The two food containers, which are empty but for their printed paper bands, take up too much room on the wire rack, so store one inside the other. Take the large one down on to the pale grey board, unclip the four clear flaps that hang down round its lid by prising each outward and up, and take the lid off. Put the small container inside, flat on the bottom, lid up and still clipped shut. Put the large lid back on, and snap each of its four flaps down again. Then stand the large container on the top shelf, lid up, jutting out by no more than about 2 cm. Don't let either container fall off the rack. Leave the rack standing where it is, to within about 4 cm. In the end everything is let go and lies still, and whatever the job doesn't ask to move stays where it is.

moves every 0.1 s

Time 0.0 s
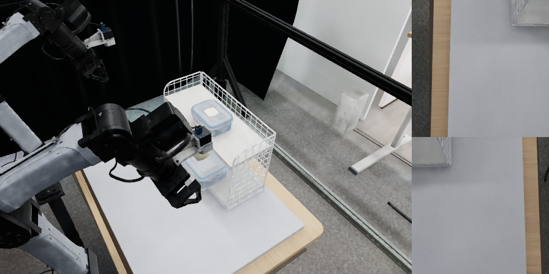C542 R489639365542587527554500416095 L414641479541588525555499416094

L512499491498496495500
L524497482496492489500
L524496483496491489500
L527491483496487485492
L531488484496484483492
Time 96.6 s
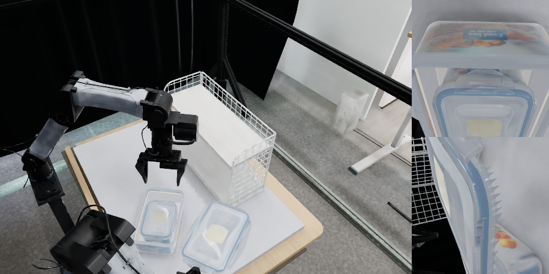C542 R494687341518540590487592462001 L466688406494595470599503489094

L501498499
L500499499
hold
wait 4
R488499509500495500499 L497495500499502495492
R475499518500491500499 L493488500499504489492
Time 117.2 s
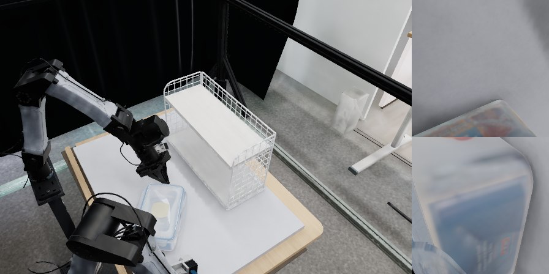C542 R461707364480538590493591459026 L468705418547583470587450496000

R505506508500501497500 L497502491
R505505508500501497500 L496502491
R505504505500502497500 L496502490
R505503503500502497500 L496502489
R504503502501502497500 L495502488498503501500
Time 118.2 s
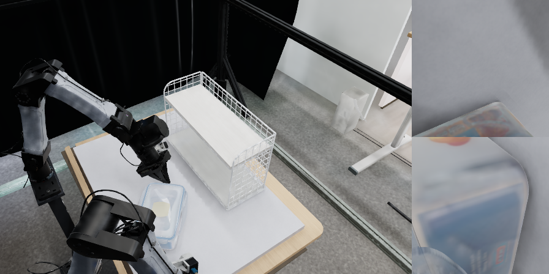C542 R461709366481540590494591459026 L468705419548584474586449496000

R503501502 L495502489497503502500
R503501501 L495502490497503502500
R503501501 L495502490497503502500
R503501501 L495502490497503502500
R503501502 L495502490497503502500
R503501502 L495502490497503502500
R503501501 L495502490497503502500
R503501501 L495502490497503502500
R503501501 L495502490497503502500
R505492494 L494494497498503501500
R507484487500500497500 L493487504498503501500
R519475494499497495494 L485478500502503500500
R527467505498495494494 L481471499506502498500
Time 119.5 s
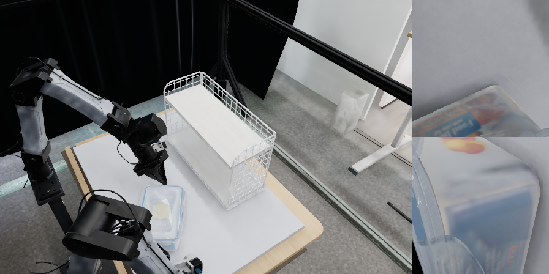C542 R466705364484542589500591458022 L465701416547583470586450495000

R529469516497493494493 L476475497511500496500
R527471524497493497500 L474482495514499495500
R526476524497495499500 L474492501517495497500
R530481524496495497495 L476501507519491496500
R533485525494495494495 L476504508521489495500
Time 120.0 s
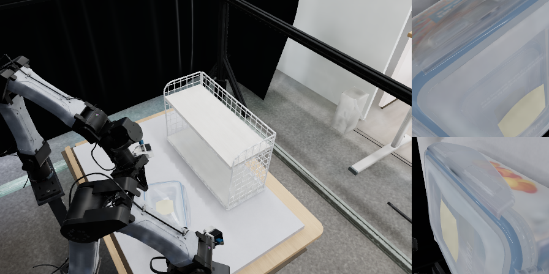C542 R478696374477547585515588455014 L452694402549583472581445481000

R532490523494495493500 L479505510521488494500
R533496522493494490500 L484506510521487492500
R534501521492493488500 L487508511521486490500
R531507518491493489500 L491510513520486490500
R527520515489492487495 L495514512519486489500
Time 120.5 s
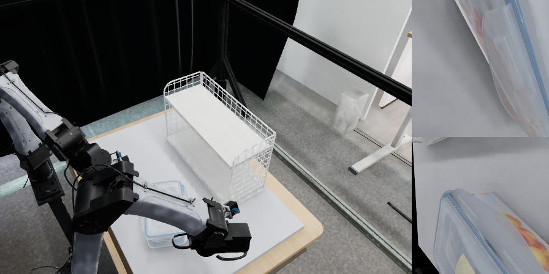C542 R488692386475554581532583454011 L438699393551584484579446470000

R523530512488491485495 L501516512518485487500
R513538508488491485493 L510517514516486488500
R507539504489492485495 L520517518514486490500
R506531498492495489500 L525509523511486491500
R499526495493498492500 L529502525509487491500
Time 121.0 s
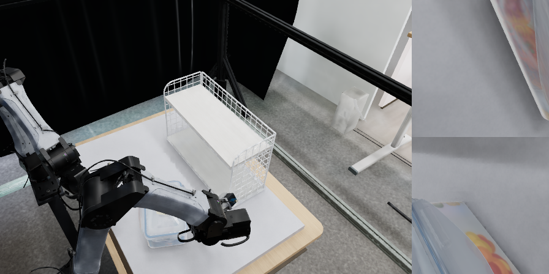C542 R489702391474563574547575453000 L435707389556583494577445466000

R496521495494499494500 L531498524508489491500
R495517495495499495500 L529497523508490493500
R494510496495500495500 L530496523508490493500
R494506496495500495500 L531493522508491493500
R493505496495500496500 L531493522508491493500
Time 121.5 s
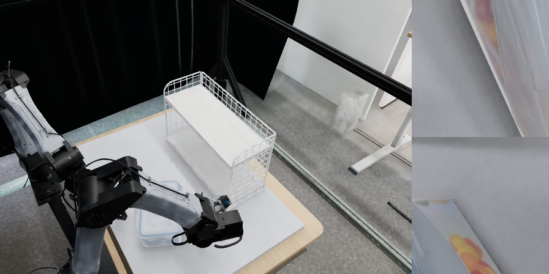C542 R485705391476564573549573453000 L439708388558582495576444468000

R496505496495500497500 L527494523508491494500
R497505495495501498500 L526495524508492494500
R496505495495501498500 L525495524508492495500
R494505495495500498500 L527496524508492495500
R493505495495500498500 L527496522508492495500
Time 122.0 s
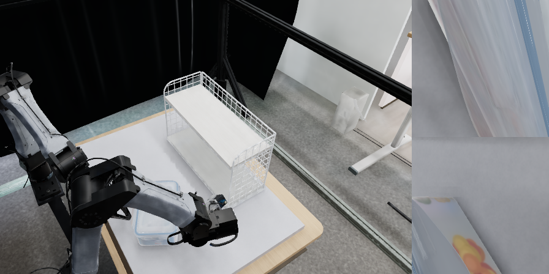C542 R483705392477564573550572452000 L442708388558581496577444469000

R494505495496500498500 L526495522508493495500
R495505495495500500500 L524493522507493494500
R496506495495500500500 L523492522507493494500
R497506495495500501500 L523492522507492494500
R497506494495500500500 L523492521506492494500
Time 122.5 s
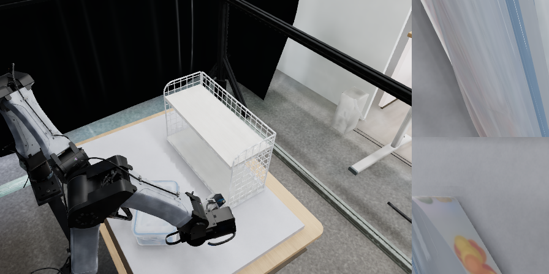C542 R482705392478564573551572453000 L443708388557582496577445468000

R498506494495500500500 L522492522507492494500
R498505494495500500500 L519493520507493494500
R497505495496500501500 L513494516506494494500
R496504496497500502500 L512493514505495494500
R496503497498500502500 L511493511504495494500
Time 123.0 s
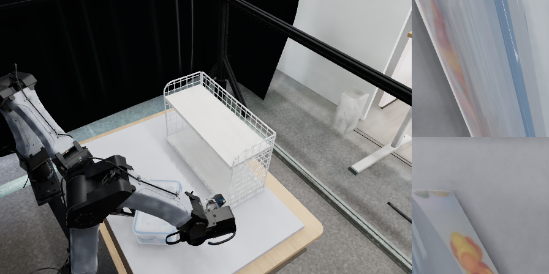C542 R483706391479567571553569450000 L446708392558581501577445468000

R495503497498500503500 L510493508503496495500
R495502498499500503500 L508493503501497495500
R495501499500500503500 L506493498499499496500
R495500499 L505493495498500497500
R495500500 L504494493497501497500
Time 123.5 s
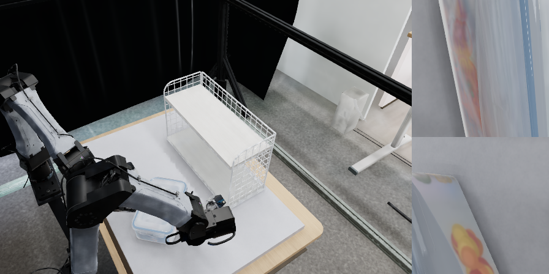C542 R483707390479568570552568449000 L447708395560580508577445469000

R496500500 L504494492496501498500
R496499501 L504495492496502498500
R496499501 L504495492496502498500
R497499501 L504495492496502498500
R497499501 L504495492496502498500
R497499501 L504495492496501498500
R497499502 L504495492497501498500
R497499502 L503495493497501498500
R497499502 L504495493497501498500
R497499502 L504495494497501498500
R497499502 L504495494497501498500
R497499502 L504495493497501498500
R497499502 L504495493497501498500
R497499502 L504495493497501498500
R497499502 L504495494497501498500
R497499502 L504495494497501498500
R508490498500500500514 L496490495496501498514
R518480495499500500506 L488484496496501498506
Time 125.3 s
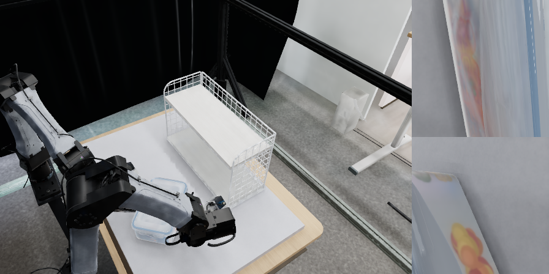C542 R483706389479568570551569448005 L447707395560580507577444469005

R521469488497502496509 L483478500495500497507
R520463483495502493500 L478477506496499497500
R519464481495503489505 L471494515500498503500
R526452472491505481513 L459510527504497510512
R534444464488506473513 L451519535506497515512
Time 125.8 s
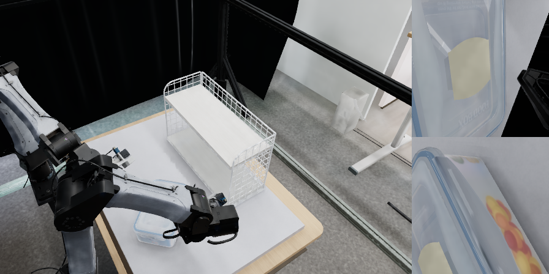C542 R482694383477571566547568443020 L450685391577564493562424481017

R537436457485508468519 L448515540505496515521
R536433453484508467512 L448511541504496515515
R534435451482508468519 L449513543503496516523
R533436449481509469513 L450519543503496518515
R532435448480509470520 L451523541503497519523
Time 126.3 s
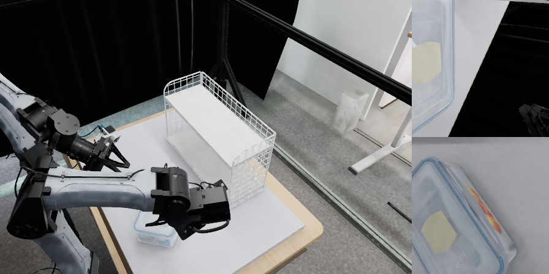C542 R486671368502584555556545430050 L443665399585552488552415494052

R531433447480509469513 L452525537503498519516
R529450460484507474507 L458538528505499522509
R525469473488505479500 L466549519508500523500
R523483483492503484500 L472557512509500525500
R526486486494503485500 L475556511510500524500
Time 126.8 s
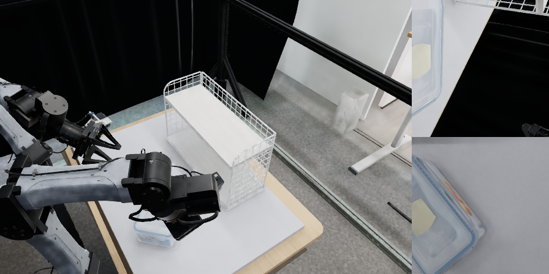C542 R486660360512588545557531424060 L437659405586550486550413499064

R528485488495503484500 L476555511509499523500
R530484488495503483500 L477553511509499522500
R529485491496503483500 L477547511508499520500
R526486494497502485500 L478542511508499517500
R521490497499501488500 L481536510508500515500
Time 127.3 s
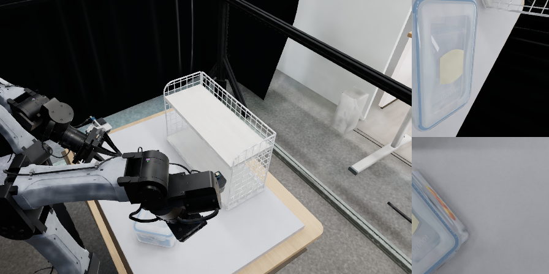C542 R490658357520589540557523421060 L435667406580559488559419496064

R516492499500501491500 L484527508506500512500
R512494500500500494500 L488518506505500509500
R507497501500500496500 L491513504504500506500
R503498501 L494509503503500504500
L497505503502500503500
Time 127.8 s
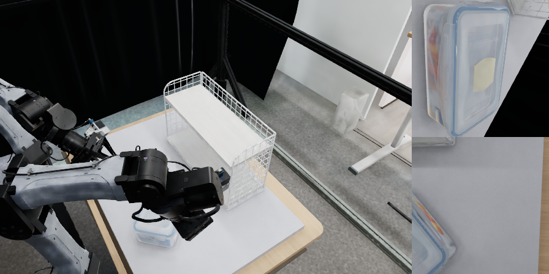C542 R494656356527588540558518421060 L432673408574566491566425493064

R499501501 L499501502
R498502501
R498502501 L501497499
R498502501 L502496499
R498502501 L502495499
R498502500 L502496499
R498502500 L502496499
R498502500 L502496500
R498502500 L502496499
R498502500 L502496499
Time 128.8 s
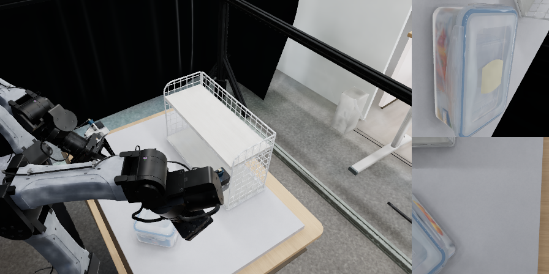C542 R494656356527588540558518421060 L431674408573568492567426492064

R499501500 L502496499
R499501500 L501497500
L501498499
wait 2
L506500497499497492500
L512501493499495485500
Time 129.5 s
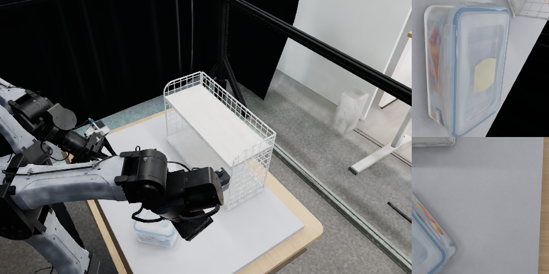C542 R494656356527588540558518421060 L432672407576564491564424492064

L515514493500492480500
L517525495499489478500
L519532497498488478500
L520530498496488477500
L518517499495489480500
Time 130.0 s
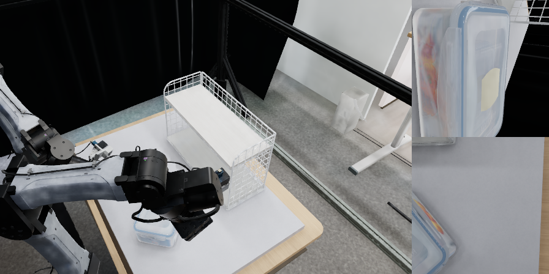C542 R494656356526588540558518421060 L436689403586550499550414491064

L516513499494491480500
L517510498493492479500
L512512499494493483500
L513513499495495485500
L518504497494495484500
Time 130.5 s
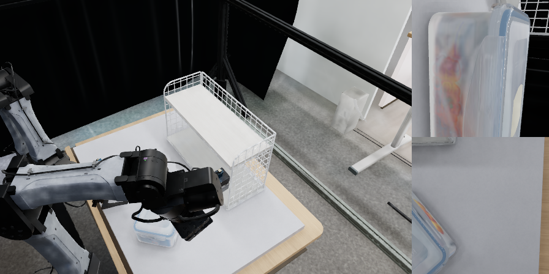C542 R494656356526588540558518421060 L442701402592538503539408496064

L514500499495496487500
L516498499496497491500
L520490498495498491500
L518495500497498494500
L513504501
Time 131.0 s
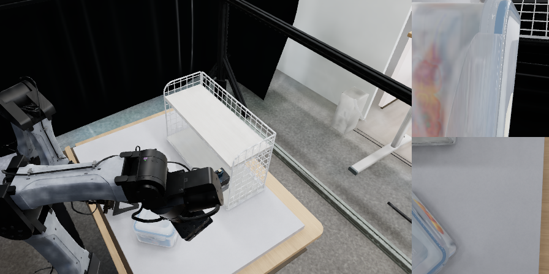C542 R494656356526588540558518421060 L449702400595530505530404500064

L509506500
L510506499
L506507500
L505507500
L504507500
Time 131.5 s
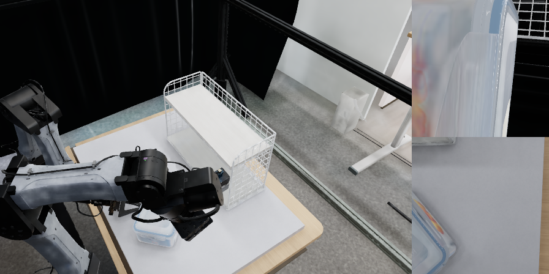C542 R494656356526588540558518421060 L453702399596528505528404501064

L506507500
L506509501
L504509501
L501508501
L499508501
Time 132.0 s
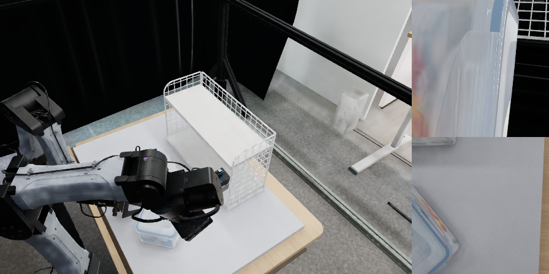C542 R494656356526588540558518421060 L456702398596528505528404501064

L498507502
L498507502
L498507502501501502492
L498507502501500502492
L498506502501500502485
L498503501500500501485
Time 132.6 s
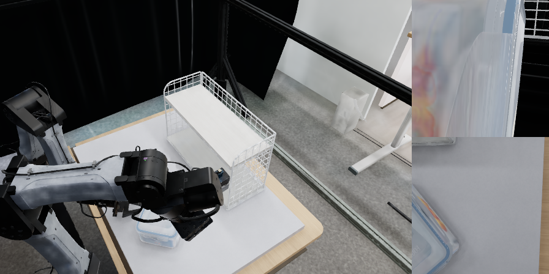C542 R494656356526588540558518421060 L456703399596529504529404500049

L498502501500500501485
L498502501500500501485
L498500502500499500485
L499499502500499500485
L499499501500499499485
